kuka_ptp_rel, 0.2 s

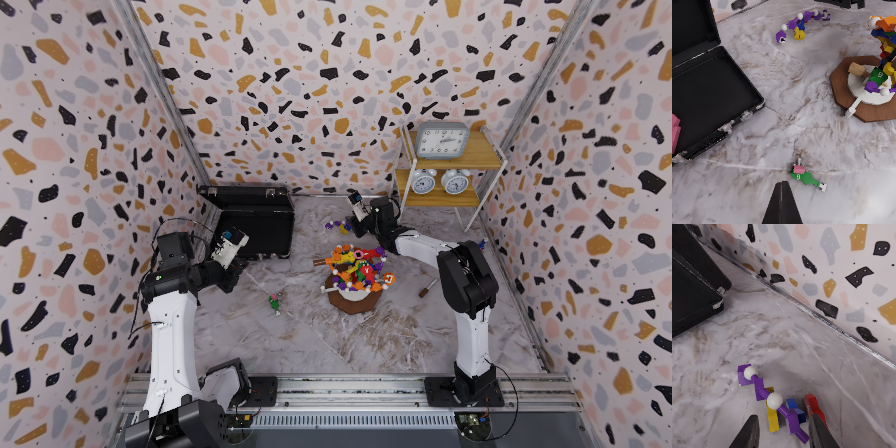R joints 27 120 83 11 -9 -12, 521 -12 135, 72 52 -46, 64 -76 13, 29. L joints 21 59 60 -59 39 46, 257 290 239, 62 -45 -64, -59 -80 0, 0. Camera -129 62 879, 64 -2 -77, 0 -100 2

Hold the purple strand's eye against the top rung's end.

R: PTP_REL {A1 -1.02, A2 -0.17, A3 -2.71, A4 4.51, A5 -1.81, A6 -6.57}
R: GRIP(29.9)
